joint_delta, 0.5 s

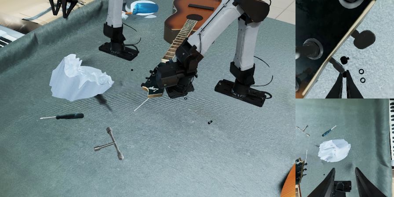R joints -12 77 97 -84 -6 -11, 275 -350 298, 45 1 -89, 1 -100 -1, 48. L joints -38 98 52 -44 24 92, 165 90 14, -27 -31 -91, -76 64 0, 10. Camera 927 421 716, -65 -39 -66, -52 85 1

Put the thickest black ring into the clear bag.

R500500500500500500501 L522343507459492501495
